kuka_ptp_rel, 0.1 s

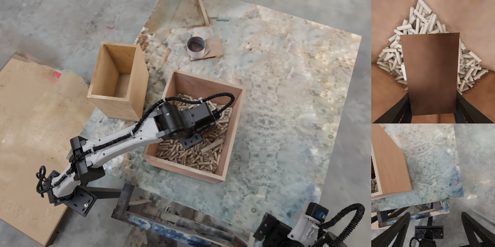R joints -12 76 98 -84 -6 -10, 271 -341 316, 48 0 -88, -1 -100 0, 94. L joints -39 134 138 -79 -3 -4, 404 -7 158, 24 -12 -96, -56 -83 -4, 60. Camera 219 -90 942, 25 14 -96, 50 -87 0

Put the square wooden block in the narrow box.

L: PTP_REL {A1 -0.03, A2 0.02, A3 0.07, A4 -0.04, A5 0.03, A6 0.26}
L: GRIP(19.4)
